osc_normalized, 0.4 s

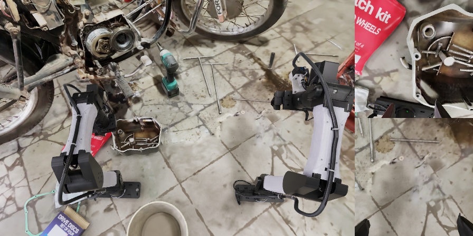R 274 -353 318, 49 0 -87, -1 -100 -1, 92. L 207 343 163, 0 -2 -100, 30 -95 2, 39. Camera -160 38 960, 49 2 -87, 3 -100 0

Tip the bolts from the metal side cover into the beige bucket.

[0.000, 0.000, 0.000, 0.000, 0.000, 0.000, -1.00, -0.030, -0.003, -0.071, 0.000, 0.032, 0.017, 0.17]
